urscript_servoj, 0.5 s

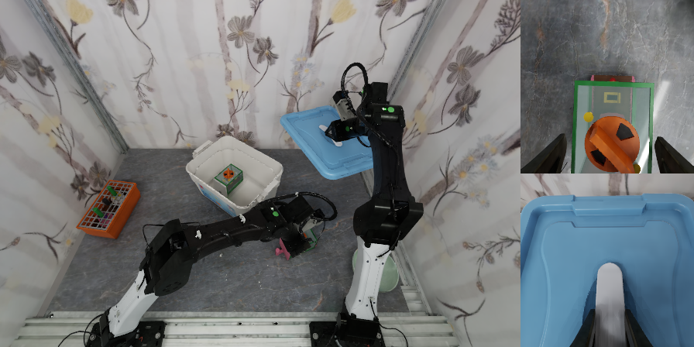R joints -7 129 147 -69 -24 -20, 548 -307 290, 63 33 -71, 40 -92 -7, 26. L joints -62 133 113 -43 3 5, 264 -190 74, 18 -42 -89, -92 -39 0, 82. Camera -57 -60 803, 63 -1 -77, 0 -100 1
servoj([-0.1267, 2.2441, 2.5657, -1.2030, -0.4113, -0.3553]) # right
rq_move(184) # right
servoj([-1.0841, 2.3222, 1.9770, -0.7492, 0.0544, 0.0945]) # left
rq_move(30) # left

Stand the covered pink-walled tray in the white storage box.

rq_move(255) # right
servoj([-1.0816, 2.3355, 1.9752, -0.7386, 0.0699, 0.1090]) # left
rq_move(44) # left
